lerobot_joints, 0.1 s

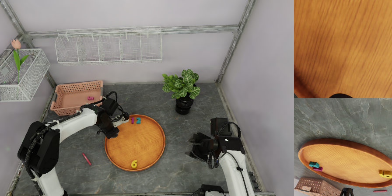R joints -7 52 44 -61 -29 104, 200 -248 149, 37 44 -82, -91 33 -24, 53. L joints -29 106 74 -47 3 27, 330 111 62, 15 -14 -98, -83 -56 -5, 33. Camera -121 -68 876, 64 0 -76, -2 -100 -2
{"right_j1.pos": -7.3, "right_j2.pos": 52.4, "right_j3.pos": 44.3, "right_j4.pos": -60.6, "right_j5.pos": -29.2, "right_j6.pos": 103.6, "right_grip.pos": 57, "left_j1.pos": -29.2, "left_j2.pos": 106.0, "left_j3.pos": 74.5, "left_j4.pos": -46.8, "left_j5.pos": 2.7, "left_j6.pos": 26.9, "left_grip.pos": 35}

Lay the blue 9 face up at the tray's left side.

{"right_j1.pos": -20.1, "right_j2.pos": 61.8, "right_j3.pos": 50.2, "right_j4.pos": -71.8, "right_j5.pos": -10.1, "right_j6.pos": 103.7, "right_grip.pos": 58, "left_j1.pos": -28.4, "left_j2.pos": 110.4, "left_j3.pos": 74.4, "left_j4.pos": -51.4, "left_j5.pos": 1.8, "left_j6.pos": 31.5, "left_grip.pos": 32}
